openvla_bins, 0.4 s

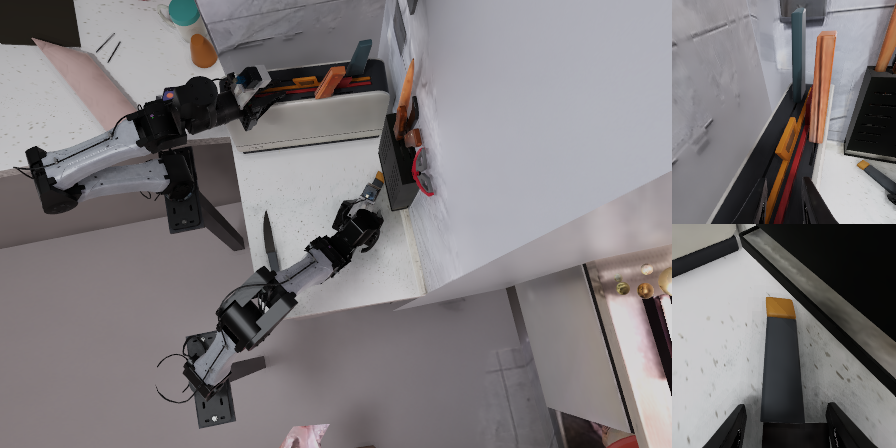R 74 -38 1402, 34 -51 79, 89 44 -9, 59. L -119 -270 1153, 84 -40 38, 45 89 -7, 27. Camera 1382, 0 -20 -98

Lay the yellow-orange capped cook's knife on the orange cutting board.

131 124 133 129 128 129 158 128 128 128 128 128 128 72
